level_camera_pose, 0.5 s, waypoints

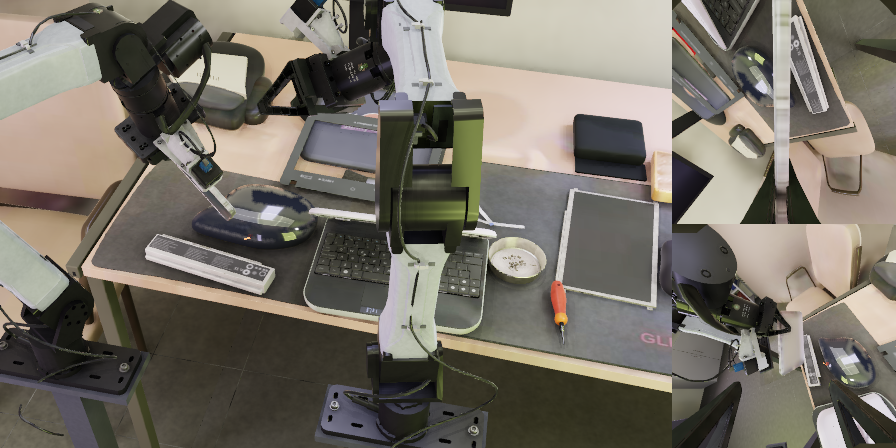R -65 559 829, -86 50 11, 39 49 78, 92. L -217 653 849, 10 92 38, -73 32 -60, 9. Camera 862, 0 68 73, 100 0 0
R484640457414550511539549578092 L446663462510592538427532440009

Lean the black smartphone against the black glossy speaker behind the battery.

R487645458419558511547552572092 L447671468513599505445511417000
